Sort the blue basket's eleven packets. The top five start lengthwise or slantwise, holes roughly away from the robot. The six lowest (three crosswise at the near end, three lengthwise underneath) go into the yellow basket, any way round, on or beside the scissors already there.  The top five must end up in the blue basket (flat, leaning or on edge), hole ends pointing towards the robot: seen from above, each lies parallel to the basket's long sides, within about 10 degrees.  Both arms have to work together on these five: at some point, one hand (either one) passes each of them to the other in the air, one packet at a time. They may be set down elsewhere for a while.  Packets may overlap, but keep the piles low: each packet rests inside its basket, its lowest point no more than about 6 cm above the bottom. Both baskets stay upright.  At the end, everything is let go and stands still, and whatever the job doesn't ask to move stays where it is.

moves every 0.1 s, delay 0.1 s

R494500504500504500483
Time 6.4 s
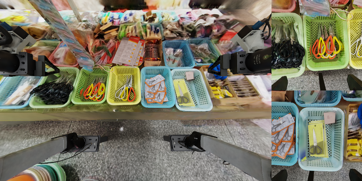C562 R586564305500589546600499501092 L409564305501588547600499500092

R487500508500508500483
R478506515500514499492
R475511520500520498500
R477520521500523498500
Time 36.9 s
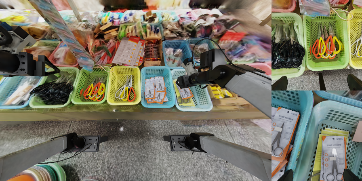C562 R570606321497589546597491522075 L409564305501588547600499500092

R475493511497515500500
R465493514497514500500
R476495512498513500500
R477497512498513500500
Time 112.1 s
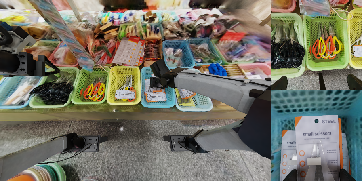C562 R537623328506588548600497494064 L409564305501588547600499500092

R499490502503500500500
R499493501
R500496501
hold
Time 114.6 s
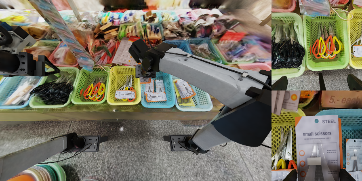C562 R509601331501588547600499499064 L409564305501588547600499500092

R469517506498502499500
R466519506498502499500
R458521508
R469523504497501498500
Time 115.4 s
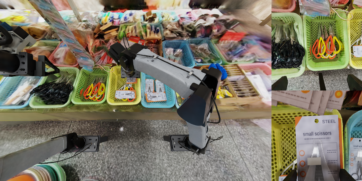C562 R490609334501590545600500499064 L409564305501588547600499500092

R482542502497500498500
R484538503
R484539503
R487538501497500499500
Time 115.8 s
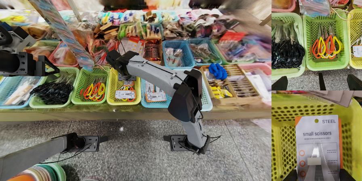C562 R485617334501590544600500499064 L409564305501588547600499500092

R488535500497500499500
R489531500
R489529500
R490529499
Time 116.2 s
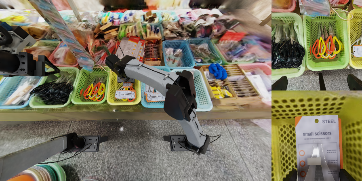C562 R483621335501590543600499499064 L409564305501588547600499500092

R491528499
R493528499497500499500
R494528499497500499500
R495527499
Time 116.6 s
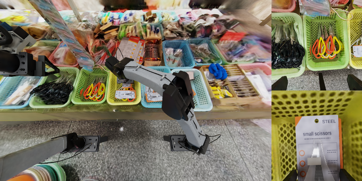C562 R482624335501590543600499499064 L409564305501588547600499500092

R495527499
R496526497497500499500
R498526496497500498500
R498526496496500498500
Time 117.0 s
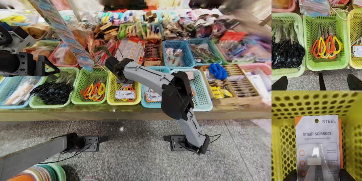C562 R481624336500590544600501499064 L409564305501588547600499500092

R499526495496500498500
R499526495496500498500
R499526495496500498500
R500524495496500498500
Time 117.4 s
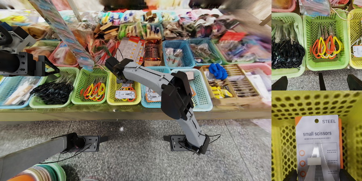C562 R481626336500590544600500499064 L409564305501588547600499500092

R501518495497500498500
R501509497
R500503499
hold
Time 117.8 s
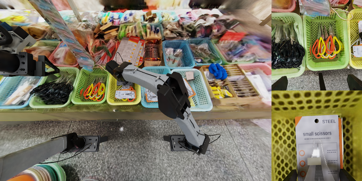C562 R481631335501591541600499499064 L409564305501588547600499500092

hold
R500500500500500500514
R500500500500500500512
R500500500500500500507
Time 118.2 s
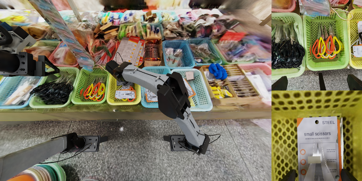C562 R481631335501591541600499499076 L409564305501588547600499500092

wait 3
R500495500
R500490500501500501500
R500481500503500503500
R500472500504500504500
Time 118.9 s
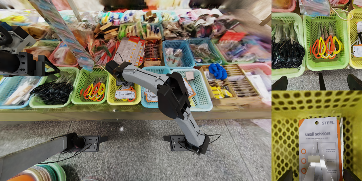C562 R481631334501591541600499499076 L409564305501588547600499500092

R505465497503495504500
R509454496504489505500
R514444495504482505500
R518440494503476505500
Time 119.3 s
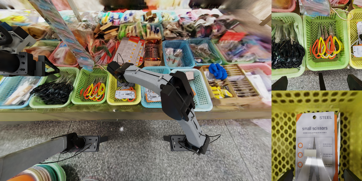C562 R483627331497591541600500507076 L409564305501588547600499500092

R522442493503473504500
R526446494502472503500
R527451491502471502500
R526455489502470503500
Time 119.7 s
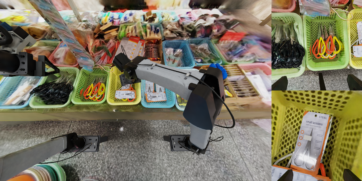C562 R491615328485591538595502531076 L409564305501588547600499500092

R528463486502470503500
R530469485502469504500
R533476483502469503500
R534480482502469504500
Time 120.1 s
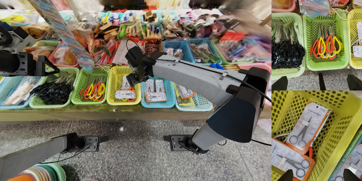C562 R501610323476592531583503555076 L409564305501588547600499500092

R533481480502468504500
R533481480503468505500
R533481479503468505500
R534483477502468504500
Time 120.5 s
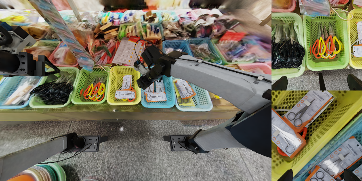C562 R514609317468592521566505575076 L409564305501588547600499500092

R532485477503467504500
R531488477503467505500
R528496479503467505500
R525503481504467506500
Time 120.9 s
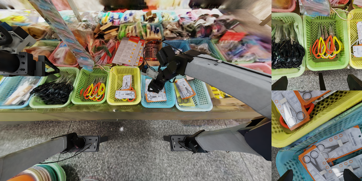C562 R526610311464593508542508590076 L409564305501588547600499500092

R521511482504468505500
R518513484504471505500
R513510487503476505500
R511510489502479505500
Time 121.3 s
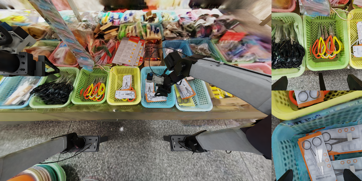C562 R533616307462592499517508598076 L409564305501588547600499500092

R510510490501483504500
R509511491500485504500
R508508492500488503500
R506505493500491503500
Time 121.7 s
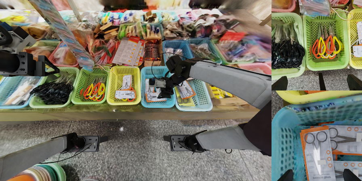C562 R536620305461592494502507600076 L409564305501588547600499500092

R505503494499492503500
R505503494499493503500
R505504495499494503500
R505504494499494503500
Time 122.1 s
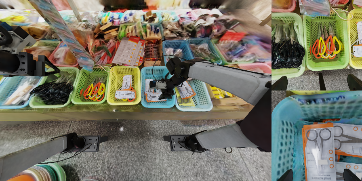C562 R537622304462592492495507600076 L409564305501588547600499500092

R505503495499495504500
R504501495499496504500
R502498496499498503500
R501497496499499503500
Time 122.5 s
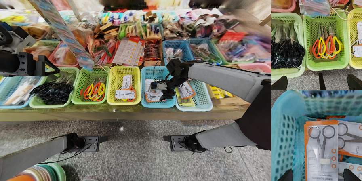C562 R538624304462592490491507599076 L409564305501588547600499500092

R501497497499499503500
R501497497499499503500
R500497497
R500497498
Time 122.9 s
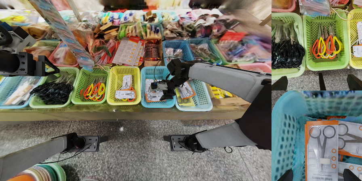C562 R538624303461591490490507599076 L409564305501588547600499500092

R500498498
R500498500
hold
hold
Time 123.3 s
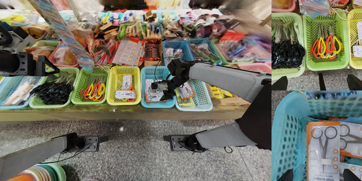C562 R538624303460591489490508599076 L409564305501588547600499500092

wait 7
R500506505506501501500
R500512509510501502500
R501514509511501503500
R502513505507501502500
R501511502503501501500
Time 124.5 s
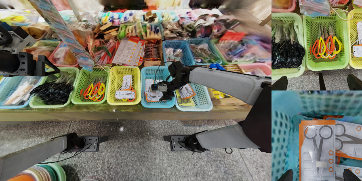C562 R538628305457590498491498600076 L409564305501588547600499500092

R499510501
R499509502
R499510501501500500500
R499511499
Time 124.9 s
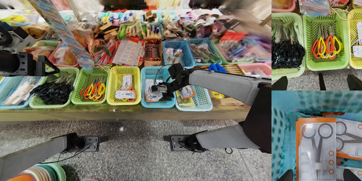C562 R538630305457590500491495599076 L409564305501588547600499500092

R499512497
R499510497
R499507499
R499505500
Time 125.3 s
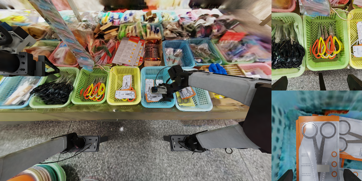C562 R539632305457590500491495599076 L409564305501588547600499500092

R499505501
R499505501
R498505501
R499505500
R499505499
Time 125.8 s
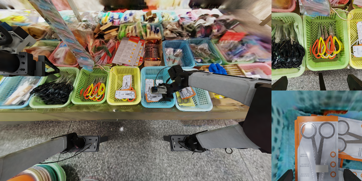C562 R538632305457590501491494599076 L409564305501588547600499500092

R500505498
R500503499
hold
hold
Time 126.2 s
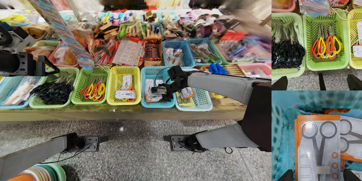C562 R539633305457590500491496600076 L409564305501588547600499500092

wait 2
R500500501501500500494
R500500501501500500494
R501500500500500500488
R501500499500500500488
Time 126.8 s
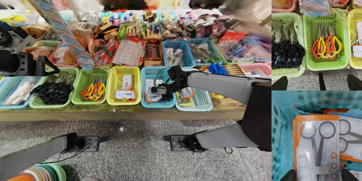C562 R538633305457590501491495600065 L409564305501588547600499500092

R500500499500500500488
R500500499500500500488
R500500499500500500494
R501500499500500500494
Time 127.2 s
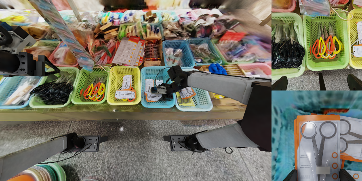C562 R538633305457590501491495600063 L409564305501588547600499500092

R500493499502500501494
R500487499504500502504
R500478500508500504500
R499469502511500505500
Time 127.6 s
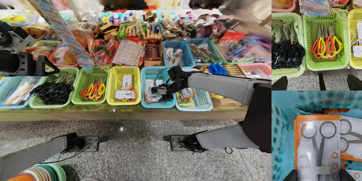C562 R539632304457590502491494599064 L409564305501588547600499500092

R498463504513499507500
R497462505513499508500
R497472504509499506500
R497483502506499504500
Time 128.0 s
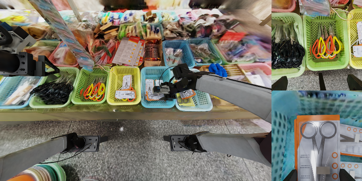C562 R538623305452587512493482598064 L409564305501588547600499500092

R498490502503499503500
R499491502503499503500
R498490503503499503500
R498490503503499503500
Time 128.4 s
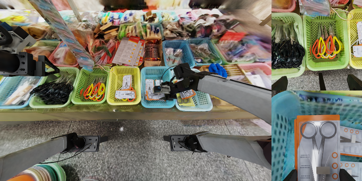C562 R538623304452587512493482598064 L409564305501588547600499500092

R498491502503499502500
R499493502
R500495502
R500498502
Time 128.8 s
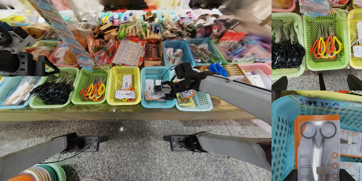C562 R538621305450586514492480598064 L409564305501588547600499500092

R500498502
R500498502
R500498502
R500498502
R500498502
R500498502
R500498502
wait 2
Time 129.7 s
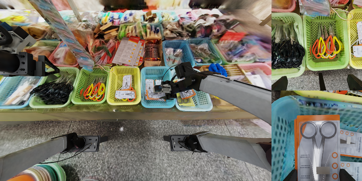C562 R538620305450585514492479598064 L409564305501588547600499500092

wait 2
R495492500499500499500
R490483500498501499500
R479473503497502498500
R470468503496502497500
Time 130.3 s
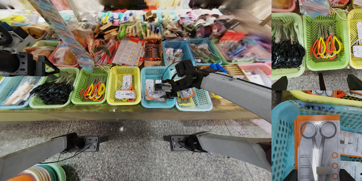C562 R536615305450586512492482598064 L409564305501588547600499500092

R462477504496503497500
R459490504495505496500
R459504501492506495500
R460510501491506494500
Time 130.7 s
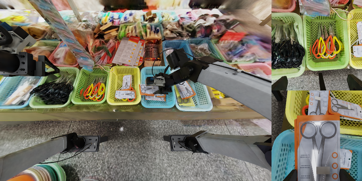C562 R522606306450586510491483598064 L409564305501588547600499500092

R460510502492506495500
R459510503493506495500
R473510501494505495500
R472511501495505495500
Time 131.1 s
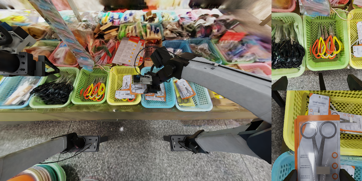C562 R508606307452588506492488599064 L409564305501588547600499500092

R468511502495505495500
R458511502495504495500
R471512500495504495500
R474520501495504495500
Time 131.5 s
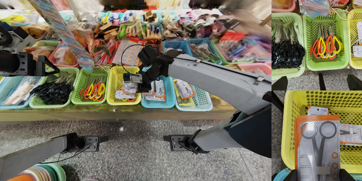C562 R497606308454588504494492599064 L409564305501588547600499500092

R472527502495504495500
R466533501494504494500
R472539499494503494500
R480539500496504495500
